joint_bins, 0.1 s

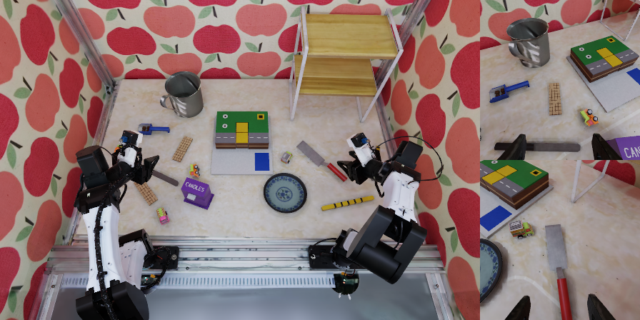R joints -33 68 39 -33 -49 -58, 281 -333 145, 66 47 -58, 60 -80 5, 52. L joints 20 42 36 -31 39 25, 260 286 215, 79 -38 -47, -43 -90 0, 61. Camera -177 -2 968, 48 1 -87, 0 -100 -1

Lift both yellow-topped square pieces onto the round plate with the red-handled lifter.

127 136 131 126 129 121 141 128 128 128 128 128 128 164
